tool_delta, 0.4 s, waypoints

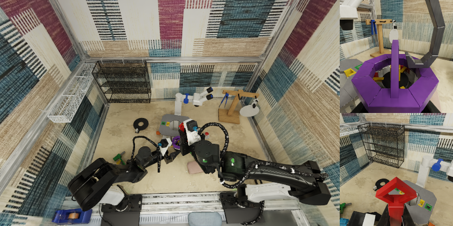R 48 523 326, -45 20 87, 89 2 46, 14. L 32 697 341, 89 1 46, 46 0 -89, 56. Camera 884, -1 77 63, 100 1 0

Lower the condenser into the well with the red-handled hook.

R501498501500500500486 L500500500500500500494
